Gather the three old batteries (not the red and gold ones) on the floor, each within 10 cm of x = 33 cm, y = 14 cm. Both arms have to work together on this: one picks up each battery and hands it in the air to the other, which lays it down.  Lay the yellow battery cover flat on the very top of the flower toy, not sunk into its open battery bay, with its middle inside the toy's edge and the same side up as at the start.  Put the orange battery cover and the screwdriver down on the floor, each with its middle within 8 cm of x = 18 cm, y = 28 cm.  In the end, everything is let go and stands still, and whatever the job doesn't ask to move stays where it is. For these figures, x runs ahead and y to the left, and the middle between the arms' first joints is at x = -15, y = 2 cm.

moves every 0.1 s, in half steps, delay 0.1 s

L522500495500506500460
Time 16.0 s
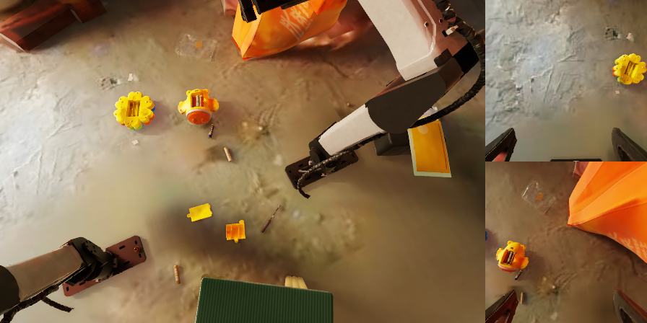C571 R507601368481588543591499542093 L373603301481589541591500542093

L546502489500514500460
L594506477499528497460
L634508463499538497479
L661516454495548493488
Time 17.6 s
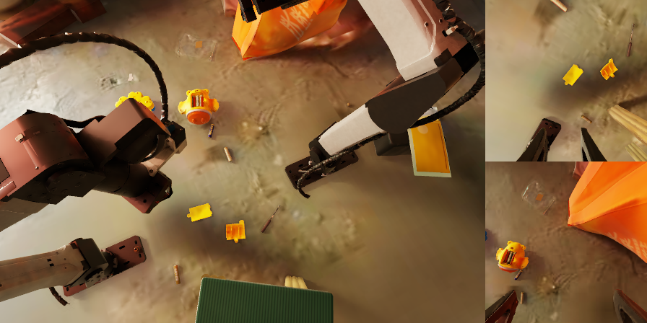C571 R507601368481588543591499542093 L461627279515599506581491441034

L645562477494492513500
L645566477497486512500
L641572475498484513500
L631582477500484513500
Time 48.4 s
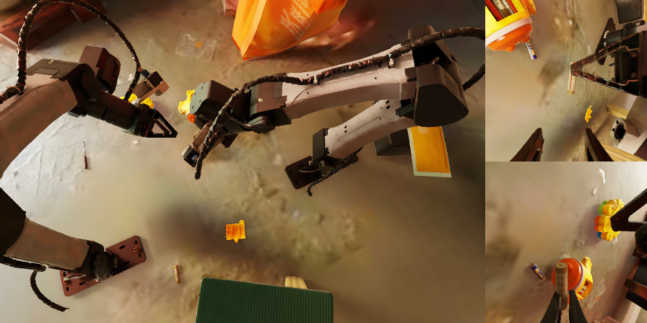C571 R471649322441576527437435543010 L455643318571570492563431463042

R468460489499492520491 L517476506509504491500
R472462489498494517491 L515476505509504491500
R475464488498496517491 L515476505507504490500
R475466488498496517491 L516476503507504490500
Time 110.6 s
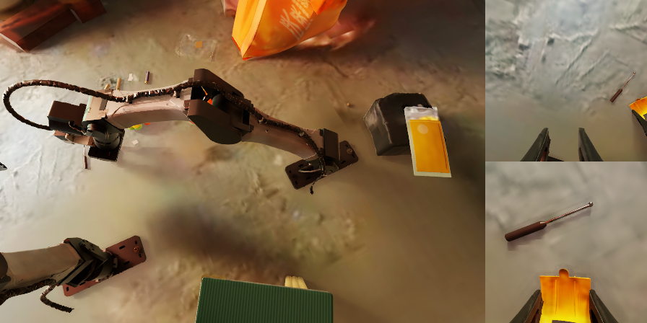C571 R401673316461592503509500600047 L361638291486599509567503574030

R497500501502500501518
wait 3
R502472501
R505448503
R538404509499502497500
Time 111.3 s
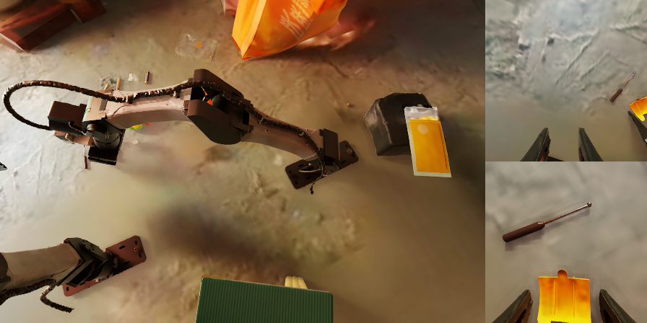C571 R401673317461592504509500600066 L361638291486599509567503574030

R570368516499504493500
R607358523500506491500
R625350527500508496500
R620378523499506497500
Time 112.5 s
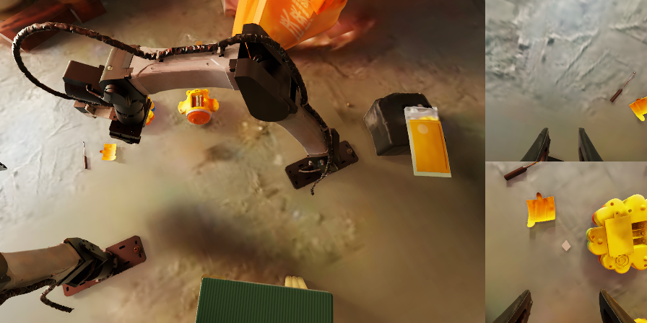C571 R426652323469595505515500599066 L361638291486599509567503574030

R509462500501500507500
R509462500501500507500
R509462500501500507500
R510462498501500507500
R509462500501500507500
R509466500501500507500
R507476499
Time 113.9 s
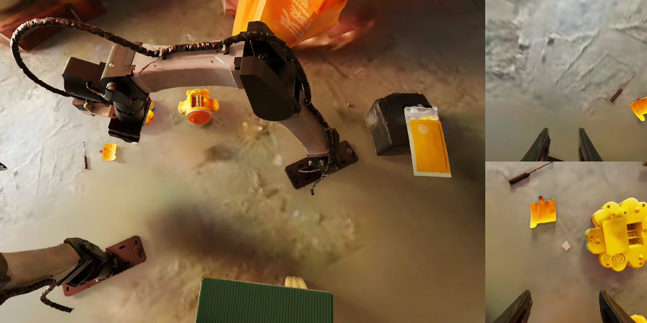C571 R426649323467594505515500599066 L361638291486599509567503574030

R506482501
R504486500
R503492499
hold
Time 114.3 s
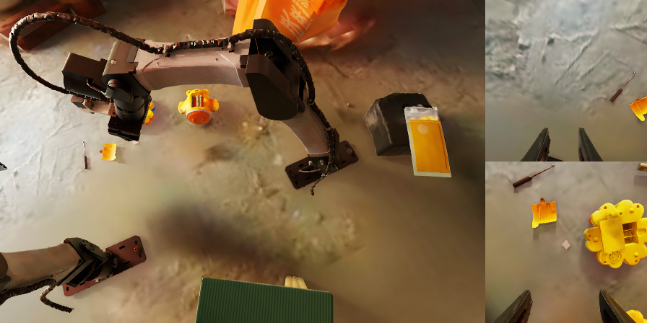C571 R427647323465593506515500599066 L361638291486599509567503574030

R502504501
R502504501
hold
hold
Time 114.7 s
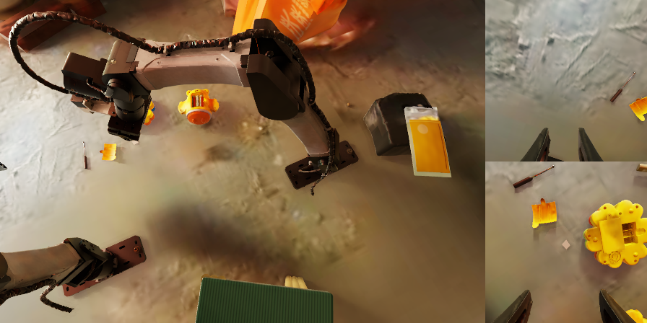C571 R427647323465593506515500599066 L361638291486599509567503574030

R502504501
hold
hold
hold
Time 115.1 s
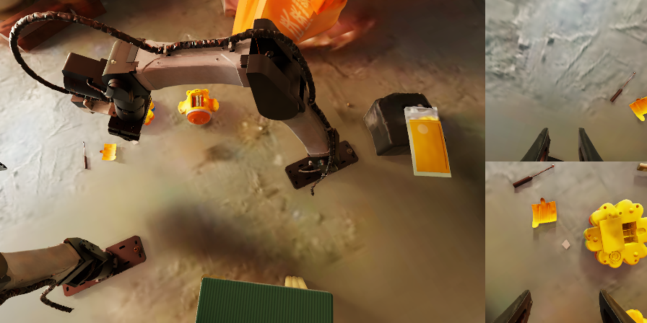C571 R427647323465594506515500599066 L361638291486599509567503574030

hold
hold
hold
hold
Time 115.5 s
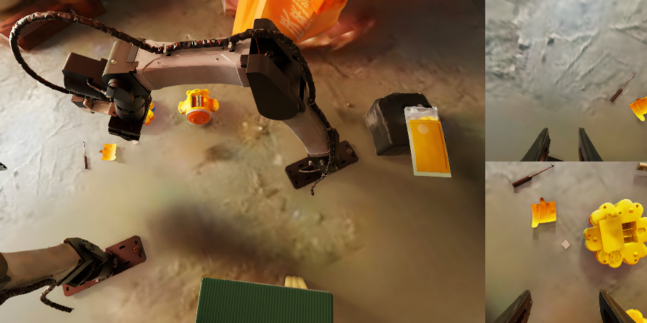C571 R427647323465594506515500599066 L361638291486599509567503574030

done
